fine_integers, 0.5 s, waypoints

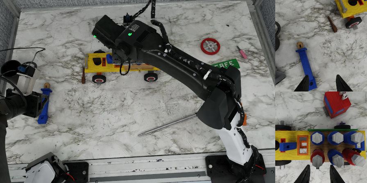R 372 42 162, 47 -2 -88, -2 -100 1, 32. L 236 341 151, 55 -21 -81, -32 -95 3, 43. Camera -24 27 790, 38 -1 -93, -5 -100 -1
37237,4228,16222,30329,-323,7621,3187,23569,34110,15095,28408,-4505,9065,4260

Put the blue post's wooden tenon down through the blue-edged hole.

36814,-1370,21732,30753,504,7274,3310,23690,37962,8239,30136,-881,8448,4260
